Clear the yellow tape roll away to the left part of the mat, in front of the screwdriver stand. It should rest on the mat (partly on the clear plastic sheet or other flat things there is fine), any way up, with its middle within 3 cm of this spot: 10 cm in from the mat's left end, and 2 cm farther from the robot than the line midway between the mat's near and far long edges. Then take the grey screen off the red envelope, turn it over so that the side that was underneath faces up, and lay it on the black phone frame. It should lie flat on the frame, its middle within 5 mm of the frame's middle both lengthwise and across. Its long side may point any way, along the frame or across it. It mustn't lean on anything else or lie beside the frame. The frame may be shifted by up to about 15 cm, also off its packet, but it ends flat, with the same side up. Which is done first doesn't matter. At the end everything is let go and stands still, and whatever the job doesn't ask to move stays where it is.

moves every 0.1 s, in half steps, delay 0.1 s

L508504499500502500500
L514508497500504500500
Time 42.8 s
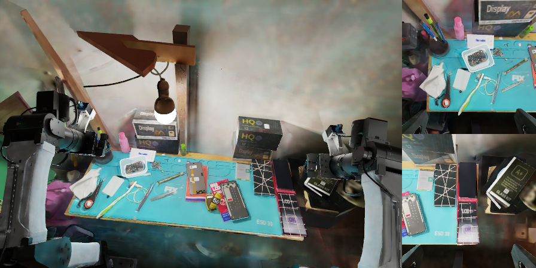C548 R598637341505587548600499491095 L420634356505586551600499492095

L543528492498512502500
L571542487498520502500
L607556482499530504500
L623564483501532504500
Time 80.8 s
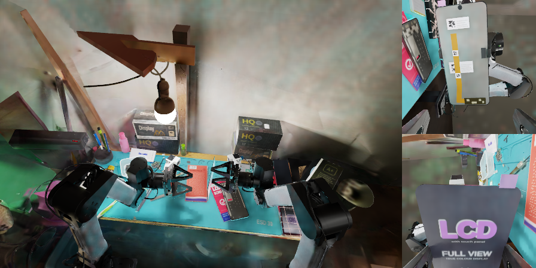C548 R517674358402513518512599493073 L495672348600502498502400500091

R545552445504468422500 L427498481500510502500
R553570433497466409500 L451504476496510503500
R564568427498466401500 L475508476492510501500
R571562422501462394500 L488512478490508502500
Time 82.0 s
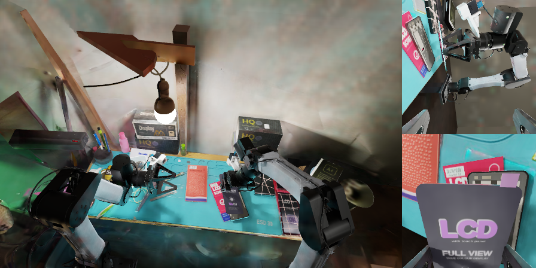C548 R537695349478598500596522517073 L486671346600501493501400496092

R547522469495486450500 L495510495490498502500
R536512473493488465500 L495510495490498502500
R522504478492492481500 L495512495490498502500
R514502479492494489500 L495510495490498502500
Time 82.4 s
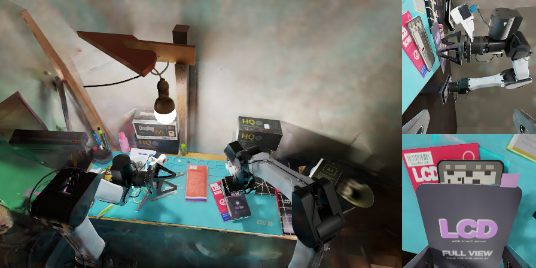C548 R542697348498600501598501521073 L486671346600501493501400496092

R506500479491494496500 L495510495490498502500
R504500477491494498500 L495510495490498502500
R500500478490494500500 L495510495490498502500
R500500476490494500500 L495510495490498502500
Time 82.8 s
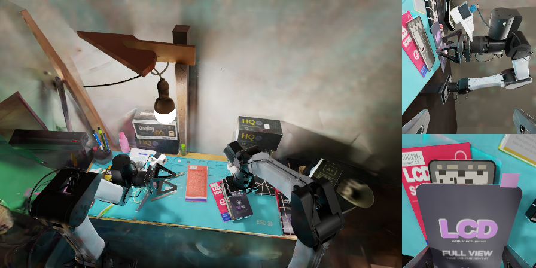C548 R543697348501600502598499521073 L486671346600501493501400496092

R500500476490494500500 L495510495492498501500
R500502476490494500500 L497506496494498501500
R500500476490494500500
R500500476490494500500
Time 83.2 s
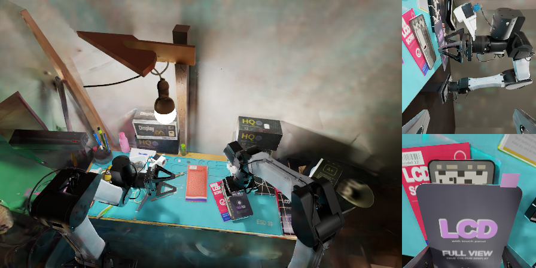C548 R544697348501600502598499521073 L485672345600501494501400499092

R500500476490494500500
R498500476490494500500
R498500476490494502500
R498500480492496501500
R497502482492496501500
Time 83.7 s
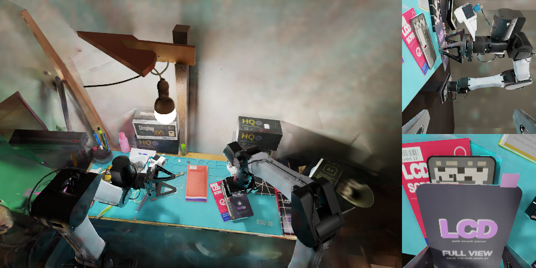C548 R544697347501600500598499522073 L485672345600502494502400500092

R497500482492496501500
R497500482492496501500
R497500484492496501500
R497500484492496501500
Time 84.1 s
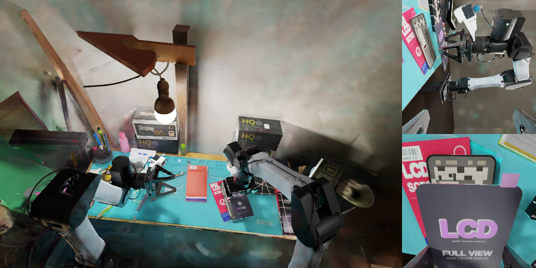C548 R544697347501600500598499522073 L485672345600502494502400500092

R497502484494496503500
R497502484494496503500
R497502484492496501500
R497502484492496501500
R497502484492496501500
R497502484494496503500
R497500484494496503500
R497500484494496503500
R497500484494496501500
R498504488494496503500
R496506491494496503500
R492518499495496505500
R490530510495496505500
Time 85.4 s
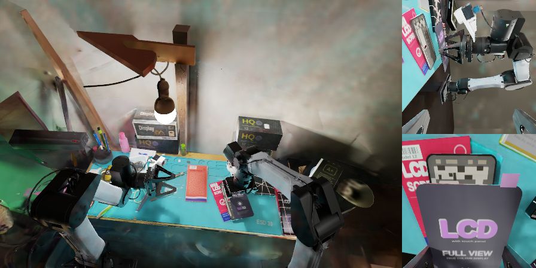C548 R544698347502600499597498522073 L485672345600502494502400500092

R490528510495498507500
R488526512495498507500
R486520513498498509500
R486520515499498508500
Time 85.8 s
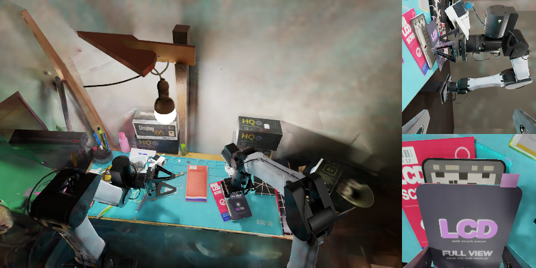C548 R542703349502600497597499523073 L485672345600502494502400500092

R490518510498498509500
R493516505498498509500
R494516503497498507500
R496518503499498506500
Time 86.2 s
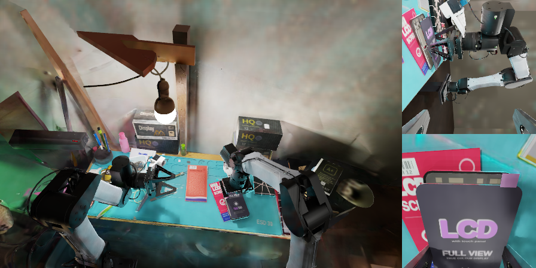C548 R541705350500600498597500523073 L485672345600502494502400500092

R498516498497498507500
R499516496497498505500
R500520490495500505500
R502520487494500503500
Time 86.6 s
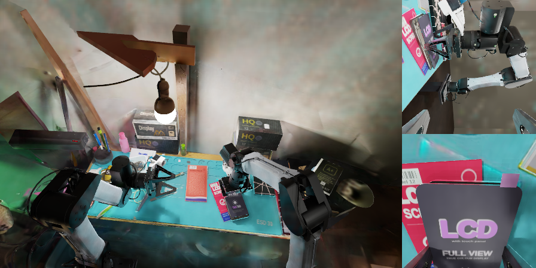C548 R541706352499600500597501524073 L485672345600502494502400500092

R503520485492500503500
R503516485492500503500
R503514485492500503500
R503512485492500503500
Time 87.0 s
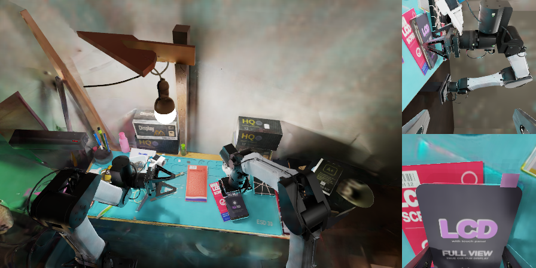C548 R540707352499600500597501524073 L485672345600502494502400500092

R503512485492500503500
R504510487494498503500
R502508489
R502508489
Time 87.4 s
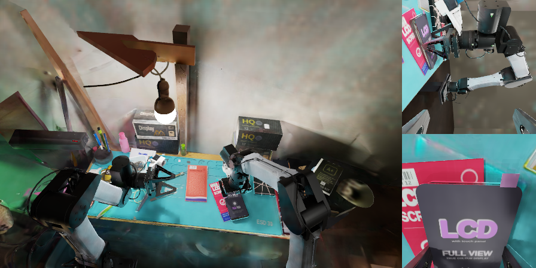C548 R541708351499600499597502524073 L485672345600502494502400500092

R502506489
R502506489
R502506489
R502504491
R502504491
R502504491
R502502491
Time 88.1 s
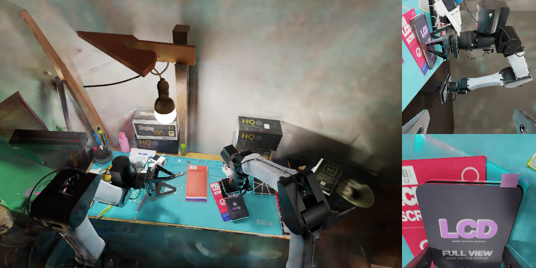C548 R541708351498600498597502524073 L485672345600502494502400500092

R501502494
R501502494
R501502494
R501502494
R501502494
R501502494
R501502494
R501500496
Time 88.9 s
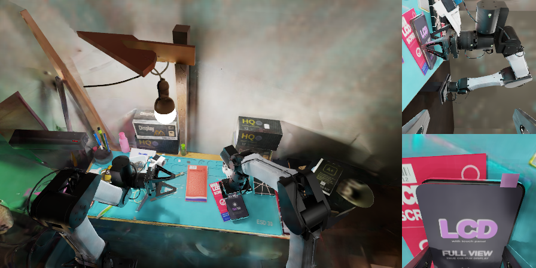C548 R541708351498600498597502524073 L485672345600502494502400500092

R501500496
R501500496
R501500496
R501500496
R501498496
R503496493
R503498493
R505500493
R505500493
R505500493
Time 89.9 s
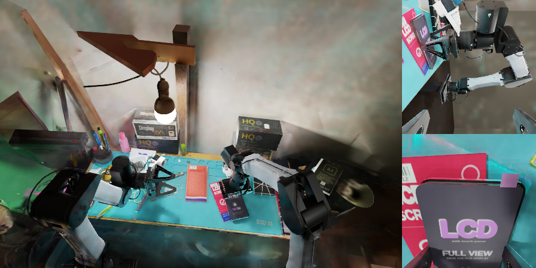C548 R541708351497600497597503524073 L485672345600502494502400500092

R505500493
R505500493
R505500493
R505500493
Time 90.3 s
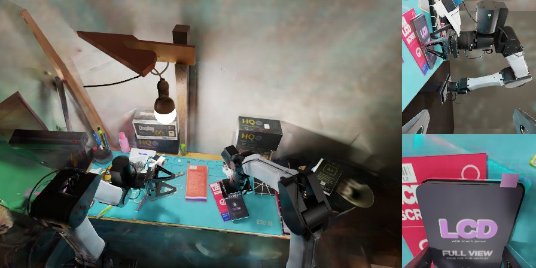C548 R541708351497600498597504524073 L485672345600502494502400500092

R505500493
R505500493
R505500493
R503500493
R503500493
R503500493
R503500493
R503500493
R503500493
R503500493
R503500493
R503500495
R503500493
R503500495
R503500493
R503500495
R503500495
R503500495
R503500495
R503500495498502498515
R503500495498502498515
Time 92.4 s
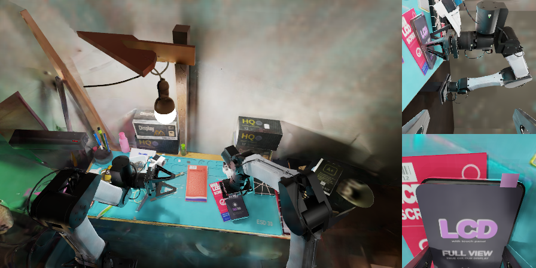C548 R541708350497600497597504525077 L485672345600502494502400500092

R502500498500502498511
R493496518507500503500
R487494531513500504500
R484494533513500506500
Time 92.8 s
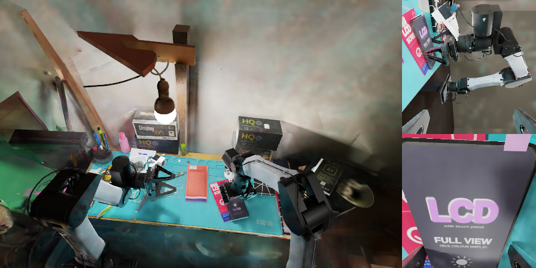C548 R543709345500600490597502524087 L485672345600502494502400500092

R484490535515502505500
R484486535515500505500
R485472537515500505500
R483456538516500507500
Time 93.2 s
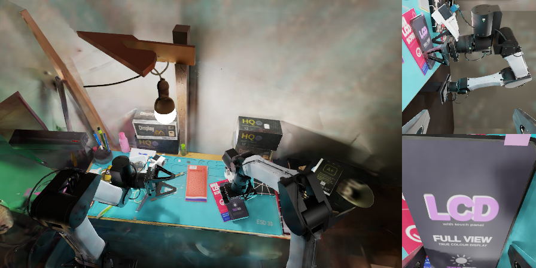C548 R544709344501599489597502524087 L485672345600502494502400500092

R485432539520502509500
R489412541524504510500
R511394528536510510500
R533384516547514510500
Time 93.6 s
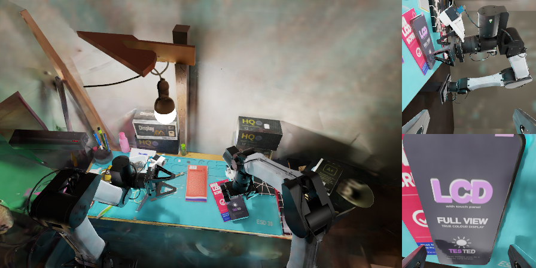C548 R544701344500600491597502524087 L485672345600502494502400500092

R564380496558522508500
R585384486566528506500
R582398493566528506500
R573406509566526506500
